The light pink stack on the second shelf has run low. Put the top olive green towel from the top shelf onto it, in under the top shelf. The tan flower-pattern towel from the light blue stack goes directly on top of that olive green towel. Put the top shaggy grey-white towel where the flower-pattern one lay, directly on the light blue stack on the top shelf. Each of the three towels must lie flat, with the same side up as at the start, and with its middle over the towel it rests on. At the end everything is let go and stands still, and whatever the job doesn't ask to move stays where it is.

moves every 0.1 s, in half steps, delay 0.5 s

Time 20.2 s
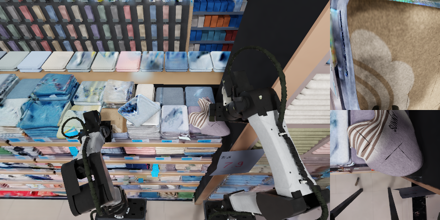C550 R557631353503588548600499496093 L429681370498578562495438578013

L500344543536512504492
L500500500500500500492
L500500500500500500492
L501516497
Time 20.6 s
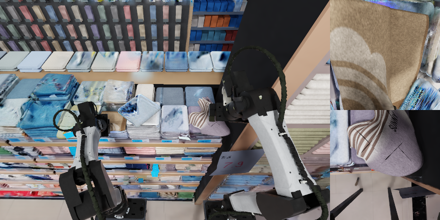C550 R557631353503588548600499496093 L429665371499575566496434575009

L497468520511502503492
L495456530516502505492
L493456530519502506492
L494454532519502506492
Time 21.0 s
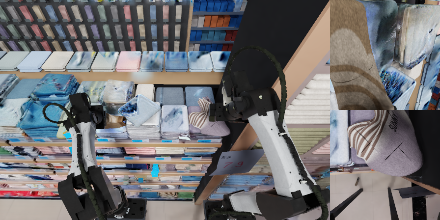C550 R557631353503588548600499496093 L429660370501575566496434575009

L494456532519502506492
L493458530519502506492
L495470525513502504492
L498438539528506506492
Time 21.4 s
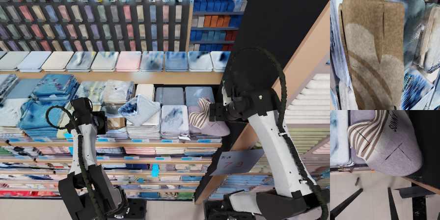C550 R557631353503588548600499496093 L429662368502577564494437577009

L497400560544510511492
L495380561541510510492
L495374552531506509492
L497384542518504504492
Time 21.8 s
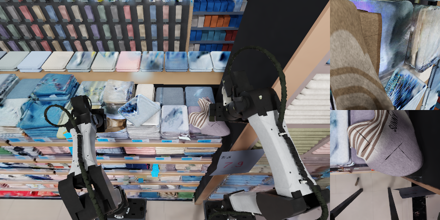C550 R557631353503588548600499496093 L429658371500574567496433574009

L499402534507502501492
L505422527
L505434522494502496492
L474462520491500496492
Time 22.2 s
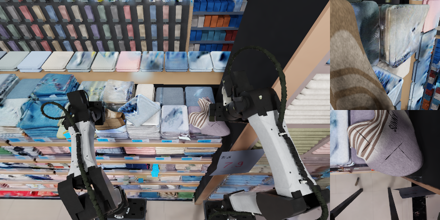C550 R557631353503588548600499496093 L427642379500561579501421561009

L446486517491498496492
L417512518491500496492
L396524517492500497492
L396520520495502498492
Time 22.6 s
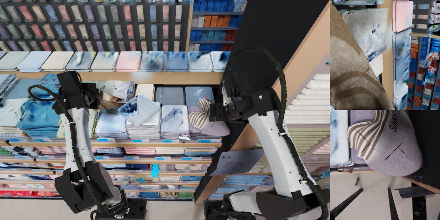C550 R557631353503588548600499496093 L426624386500555584504417555009

L401512522497506499492
L405506521498508501492
L404506522498508501492
L404510520498506501492
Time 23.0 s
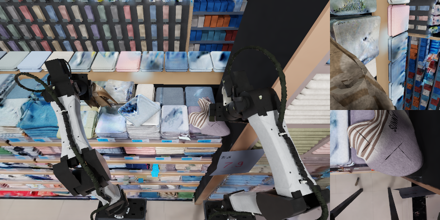C550 R557631353503588548600499496093 L414621390499557582501418557009

L404516520497506499492
L442518510496506497492
L478518500495506496492
L507516492493506495492
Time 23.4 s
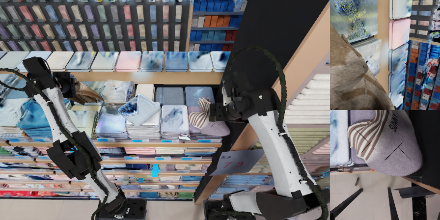C550 R557631353503588548600499496093 L396622395499557582501418557009

L512504494496506497492
L507502496
L504510500
L503510501
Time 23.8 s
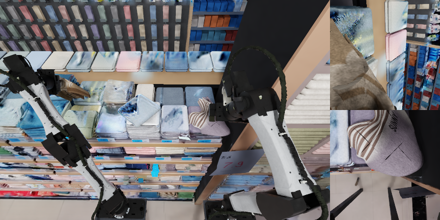C550 R557631353503588548600499496093 L382623398499557582501418557009

L501508502
L498508501
L498504501
hold
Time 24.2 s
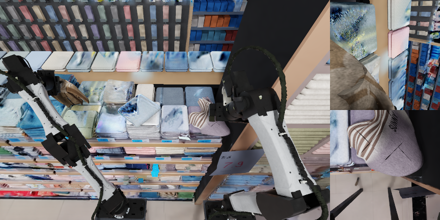C550 R557631353503588548600499496093 L384623397501558582502418558009

hold
hold
hold
hold
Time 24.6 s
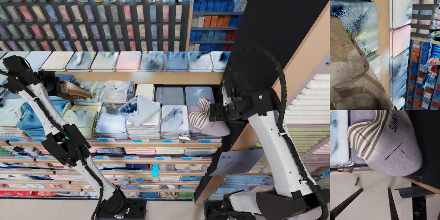C550 R557631353503588548600499496093 L384623397502558581502419558009

hold
hold
hold
hold
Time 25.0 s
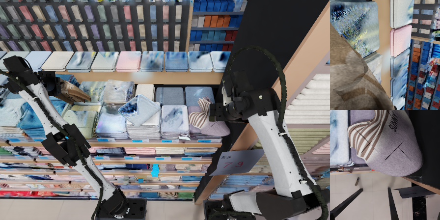C550 R557631353503588548600499496093 L384624397502559581502419559009

hold
hold
hold
hold
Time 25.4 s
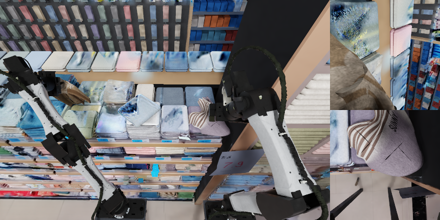C550 R557631353503588548600499496093 L384624397502559581502419559009

hold
hold
hold
hold
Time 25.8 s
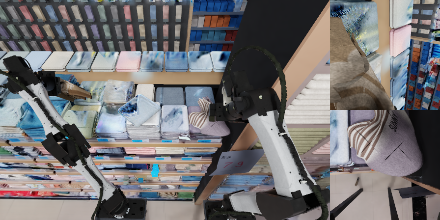C550 R557631353503588548600499496093 L384624397502558581502419558009

hold
hold
hold
hold
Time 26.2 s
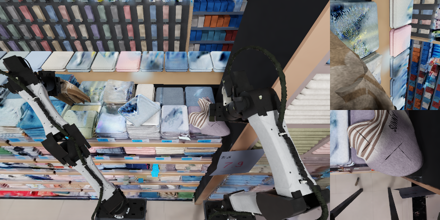C550 R557631353503588548600499496093 L384624397502558581502419558009

hold
hold
hold
hold
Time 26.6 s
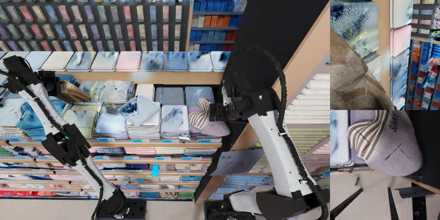C550 R557631353503588548600499496093 L384624397502558581502419558009

hold
hold
hold
hold
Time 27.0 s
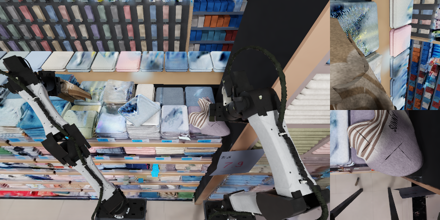C550 R557631353503588548600499496093 L384624397502558581502419558009

hold
hold
hold
hold
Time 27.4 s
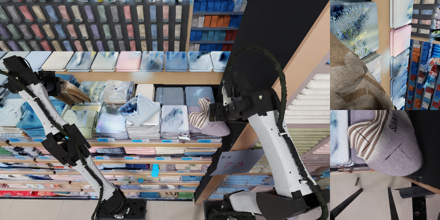C550 R557631353503588548600499496093 L384624397502558581502419558009

hold
hold
hold
hold
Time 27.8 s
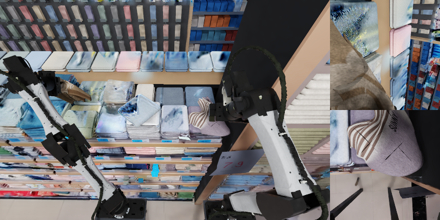C550 R557631353503588548600499496093 L384624397502558581502419558009

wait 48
L501530493497498499492
L500560487495498498492
L503558485492498497492
L501540475
L496526466503498510492
L500516464503498510492
L498514456504500512492
L499516446506502512492
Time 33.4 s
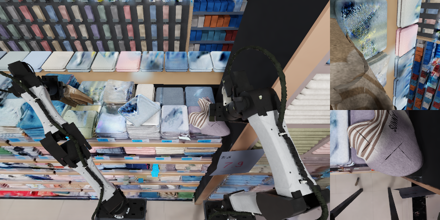C550 R557631353503588548600499496093 L384636396505564577497423564009

L502518443505502509492
L502518438505504509492
L505522439505506509492
L512524444504506507492
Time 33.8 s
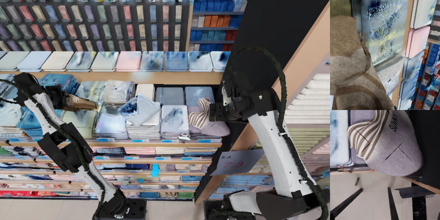C550 R557631353503588548600499496093 L384642392504564577496424564009

L513532442498504505492
L511536443496504506492
L512534449496504505492
L512538453494504505492
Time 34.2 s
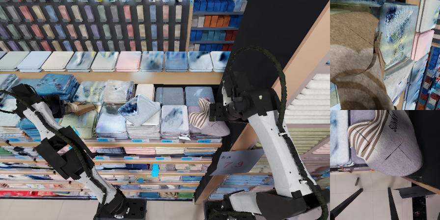C550 R557631353503588548600499496093 L382649382501565576496424565009

L514538461494506505492
L516540465493506504492
L512528471495504503492
L512524476495504503492
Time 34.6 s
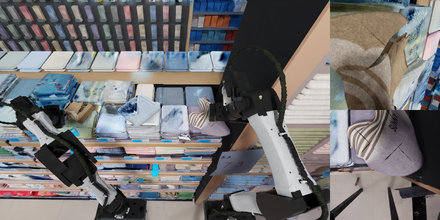C550 R557631353503588548600499496093 L382656373500567574496426567009

L512522480497504504492
L512524480495504503492
L512522480495504503492
L513520482495502503492
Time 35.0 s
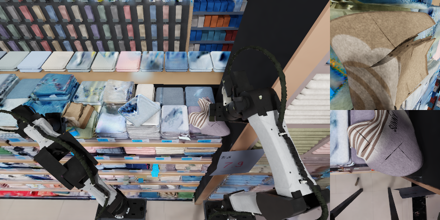C550 R557631353503588548600499496093 L382662368500569573497428569009

L512524480494502501492
L514526479493502499492
L512522480494502501492
L512520480494502501492
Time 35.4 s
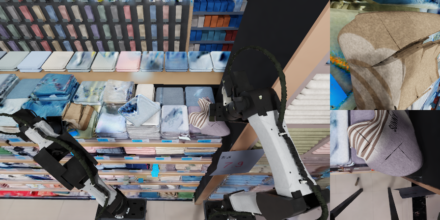C550 R557631353503588548600499496093 L382665367500569572498428569009

L513516482493502499492
L514512484493500499492
L514512484495500498492
L514512484495500498492
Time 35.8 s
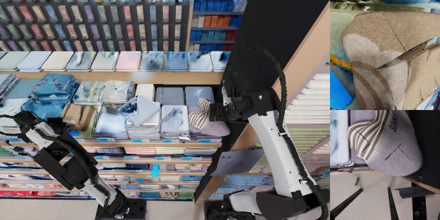C550 R557631353503588548600499496093 L382667367500569572499428569009

L512508487
L508504489
L505502493
L506502495
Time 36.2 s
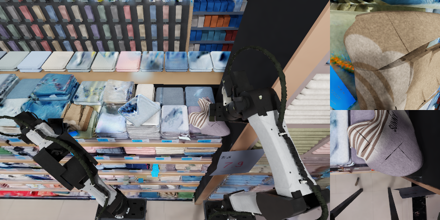C550 R557631353503588548600499496093 L382668366500570572499428570009

L504502498
L504502498
hold
hold
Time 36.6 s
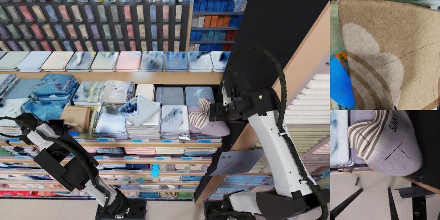C550 R557631353503588548600499496093 L383669365500571571499429571009

hold
hold
L498510496500500500505
L498518492
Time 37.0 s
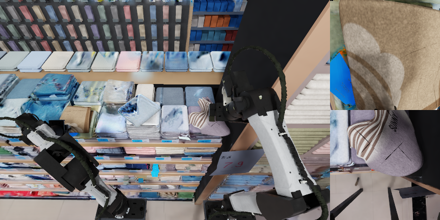C550 R557631353503588548600499496093 L384669364500571570499430571009

L498514496500500500514
L496502505501502502511
L493488513505502504523
L493484513505502504516
L492464493504502503509
L491444473
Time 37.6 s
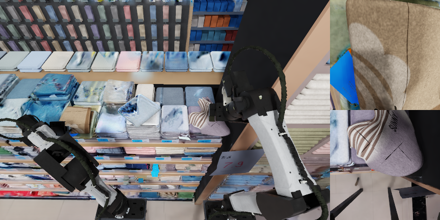C550 R557631353503588548600499496093 L385672363502572569497431573013

L483446455521494505519
L481458445539486507519
L484488447555482506529
L480506461564482506520
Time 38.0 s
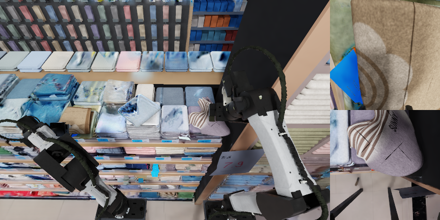C550 R557631353503588548600499496093 L385671363502573569498431573035

L478512487573486510521
L477508503578490516511
L481506516582494523515
L482504523583496531510
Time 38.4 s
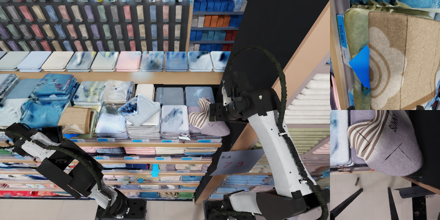C550 R557631353503588548600499496093 L383667351494564576493423564063

L481494521566498529505
L489486514553500525500
L496472509540500522500
L495458507529502521500
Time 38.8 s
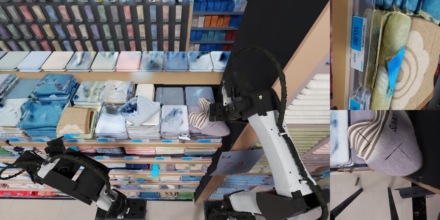C550 R557631353503588548600499496093 L383677346485541590485409539088

L492452506519504519500
L494468505512504514500
L497484504508502507500
L497490504506502504500
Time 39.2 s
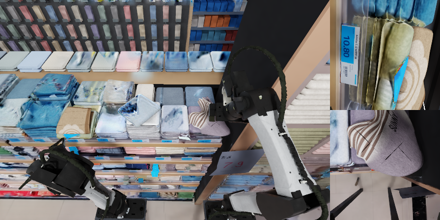C550 R557631353503588548600499496093 L382683348481521596487403519093

L497494504
hold
hold
hold
